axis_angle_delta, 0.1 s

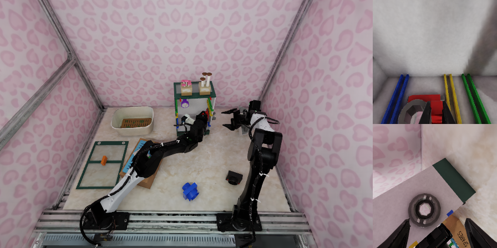R 522 -288 136, 47 73 -49, -58 -17 -80, 73. L 540 -161 162, 97 -22 -1, 1 -1 100, 14. Camera -145 -62 880, 64 0 -77, 1 -100 0

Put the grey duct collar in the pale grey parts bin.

right position: 0.5 2.1 1.9; rotation: 0.96 -0.22 0.15 6.9; gripper: 7.4
left position: 0.0 0.0 0.0; gripper: 1.3
